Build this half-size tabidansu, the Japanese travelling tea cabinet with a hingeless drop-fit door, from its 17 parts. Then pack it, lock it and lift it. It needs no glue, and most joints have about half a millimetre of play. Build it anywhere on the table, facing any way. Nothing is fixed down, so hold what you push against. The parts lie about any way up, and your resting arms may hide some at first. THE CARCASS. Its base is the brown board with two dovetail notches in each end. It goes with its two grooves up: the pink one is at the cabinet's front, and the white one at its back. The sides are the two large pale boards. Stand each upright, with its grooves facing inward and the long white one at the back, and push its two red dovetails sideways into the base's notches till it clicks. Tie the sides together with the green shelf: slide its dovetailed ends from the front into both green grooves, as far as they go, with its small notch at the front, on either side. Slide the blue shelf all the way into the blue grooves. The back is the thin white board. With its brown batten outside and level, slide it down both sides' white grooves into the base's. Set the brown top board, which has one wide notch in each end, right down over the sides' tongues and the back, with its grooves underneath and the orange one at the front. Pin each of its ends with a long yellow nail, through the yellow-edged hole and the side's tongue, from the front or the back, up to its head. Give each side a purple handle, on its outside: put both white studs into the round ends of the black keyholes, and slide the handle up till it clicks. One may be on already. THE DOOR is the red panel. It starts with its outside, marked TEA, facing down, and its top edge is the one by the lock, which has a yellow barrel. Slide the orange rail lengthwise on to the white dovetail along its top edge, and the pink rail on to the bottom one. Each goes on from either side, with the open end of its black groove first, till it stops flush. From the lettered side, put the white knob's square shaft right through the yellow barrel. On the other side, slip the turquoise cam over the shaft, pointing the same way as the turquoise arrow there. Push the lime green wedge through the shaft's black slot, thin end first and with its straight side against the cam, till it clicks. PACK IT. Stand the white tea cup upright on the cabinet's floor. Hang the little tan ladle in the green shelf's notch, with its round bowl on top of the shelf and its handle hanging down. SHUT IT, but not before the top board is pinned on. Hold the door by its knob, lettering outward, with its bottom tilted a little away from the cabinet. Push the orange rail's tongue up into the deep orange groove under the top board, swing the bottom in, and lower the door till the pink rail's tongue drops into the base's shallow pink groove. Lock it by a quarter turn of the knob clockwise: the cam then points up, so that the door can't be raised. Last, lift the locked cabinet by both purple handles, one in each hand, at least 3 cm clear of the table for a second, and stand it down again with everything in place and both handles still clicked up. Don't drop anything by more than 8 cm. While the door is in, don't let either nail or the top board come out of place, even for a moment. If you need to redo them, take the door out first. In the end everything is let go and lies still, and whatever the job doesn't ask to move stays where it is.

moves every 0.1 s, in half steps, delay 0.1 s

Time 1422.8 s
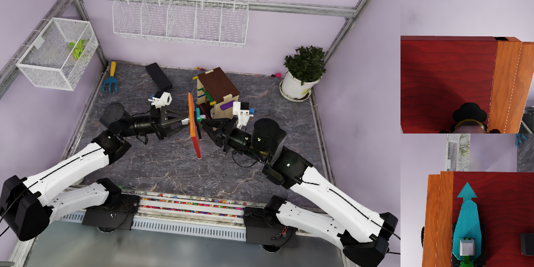C560 R506638333417512555515599501008 L496639337599487508487401500028

R500504500
R500504500
R500504500
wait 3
R500502500
R500502502 L500498500
R500502502 L500498498
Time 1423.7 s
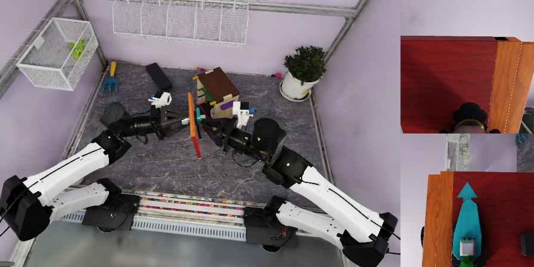C560 R506638334417512555515599501008 L496639337599487508487401500028

R500502504
R500502504 L500498496
R500502504 L499500494
R502502504 L499500494
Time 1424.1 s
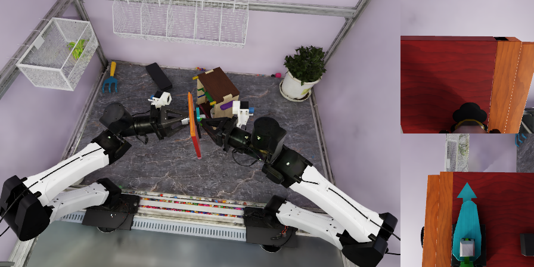C560 R506638334417513554516599501008 L496639338599487509487401500028

R500502502 L501498494
R500504502 L501500494
L501500494
L501500492
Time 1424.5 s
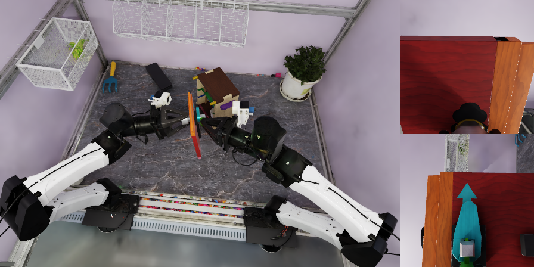C560 R506638334417513554516599501008 L496639338599487509487401501028

L499500494
R500504502 L499500494
L499500494
L499500494
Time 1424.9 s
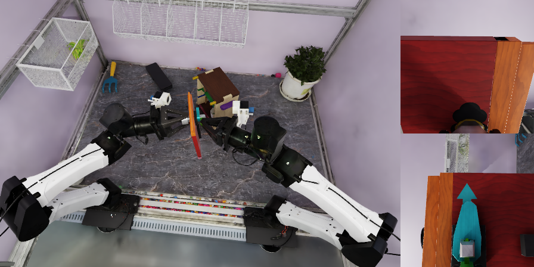C560 R506638334417513554516599501008 L496639338599487510487401500028

L500500496
hold
R502502504
R502502504
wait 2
L502498496
R500500504 L502498496
L501498494
R500500504 L501498494
L501498492
R500498504 L501498492
R500498504 L501498492
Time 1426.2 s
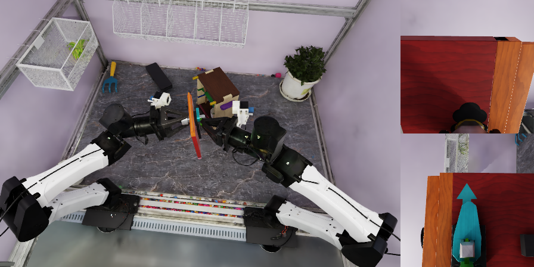C560 R506638334416513553516599501008 L496639337599487510487401500028

R501496506 L501498492
R500496504 L501500492
R500496504 L501498494
R503496506 L501498494
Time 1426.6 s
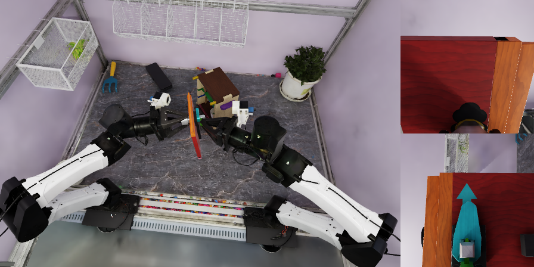C560 R506638334416513553516599501008 L496639337599486510486401500028

R500496504
R500496504
R500496502
R500496502
R500496502
R500496502
R500496502
R500496500
R502496498 L500498502
R502496498
R502496496 L500498504
R503496494 L500498504
R503496494 L501500506
R504498496 L501498506
R502500496 L501498506
L501498506
L501498506
L501498506
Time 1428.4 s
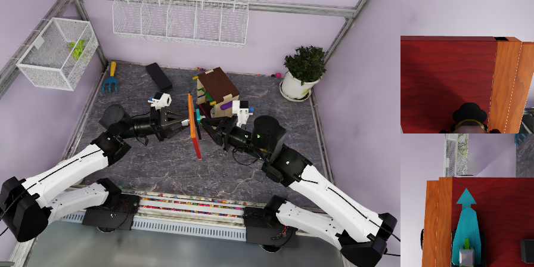C560 R506638334417513554516599500008 L496640337599487509487401500028

L500496504
R502498496 L498496504
R502498496 L498496502
R502498496 L498496502
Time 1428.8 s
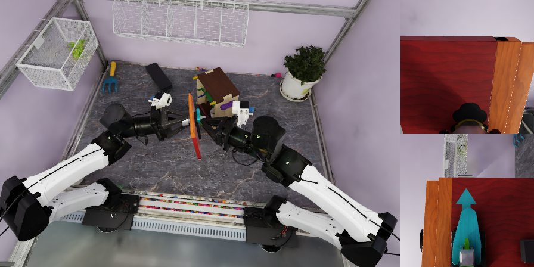C560 R506638335417513554516599500008 L496640337599487508487401500028

R502500496 L498496502
L498496502
L498498504
L498498504
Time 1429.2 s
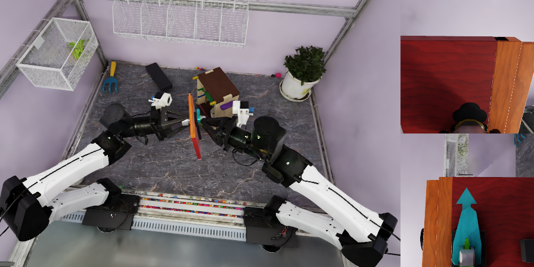C560 R506638334417513554516599501008 L496639337599487508487401500028

R502502500500498498523 L498498504
R502502500500498498523 L498500504
R500502500500498498518 L499500506
L499498508
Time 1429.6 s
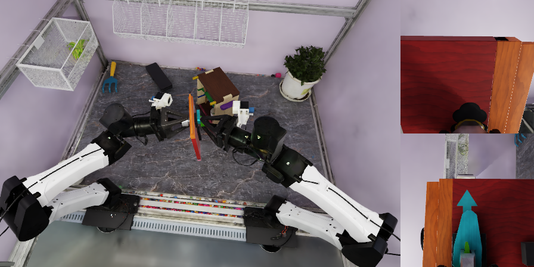C560 R506638334417513554516599501029 L497639336599487506487401500028

L499498508
L499498508
L499500508
L499500506
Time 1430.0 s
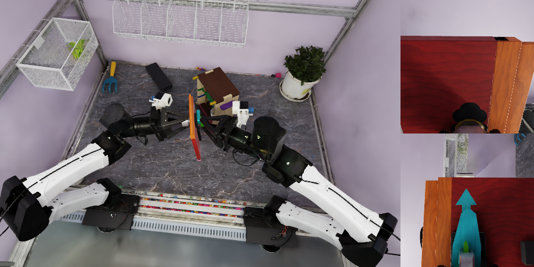C560 R506638334417513553516599500030 L497639336599487506487401500028

L500500504
hold
R505500493
R509502487
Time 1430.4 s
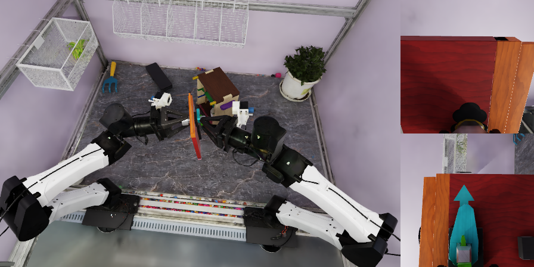C560 R506638334416514553517599500030 L496639337599487508487401500028

R514502482
R518502480
R516508482
R514516484496502496500
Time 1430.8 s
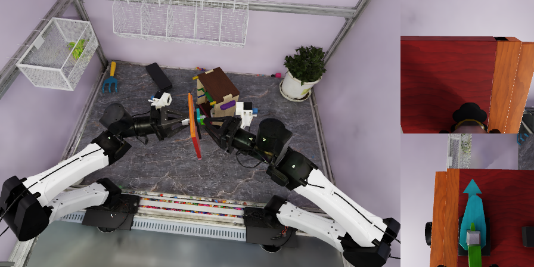C560 R509636331416512553515599502030 L496639337599487508487401500028

R511520487493502495500
R509520487495502494500
R509518487496500496500
R511514487
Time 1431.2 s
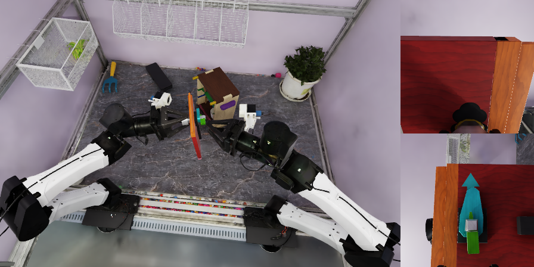C560 R511636329416513553516599501030 L496639337599487508487401500028

R507514491
R504516496
R498518498
R498518500
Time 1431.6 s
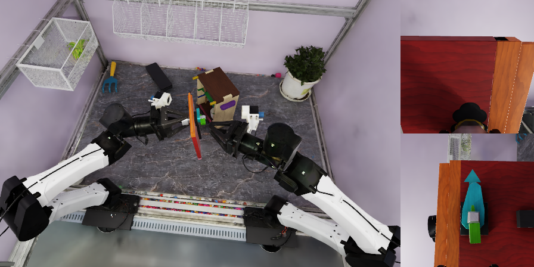C560 R512636328416512553515599502030 L496639337599487508486401500028

R498518500
R498516500
R498516500
R498512500
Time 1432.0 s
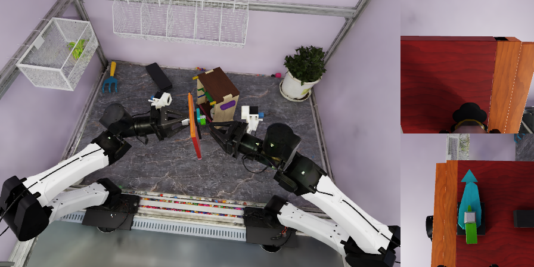C560 R512636328416513553516599501030 L496639337599487508486401500028

R498508500
hold
hold
hold
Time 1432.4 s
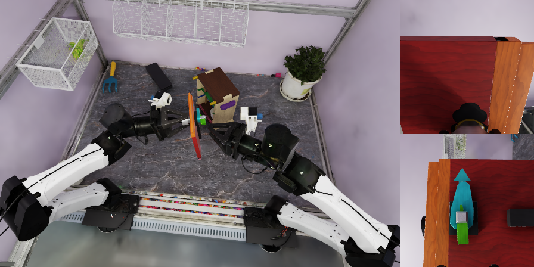C560 R512638328416514553517599500030 L496639337599487508486401500028

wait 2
L498510520502496502490
L497522541507490505490
R500504502503496494470 L497536565509484507490
R500510504509490489470 L495548583509480511490
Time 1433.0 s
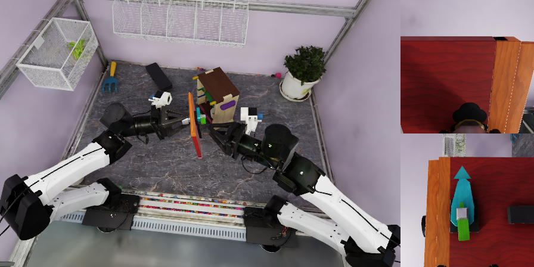C560 R512638328417514553517599500021 L497640339599487510487401498028

R501514506512486483489 L495550581509480511490
R503518508516484478500 L495552579506480513490
R501520506519480476500 L494552575506480513490
R501518508519476476500 L493554579504478514490
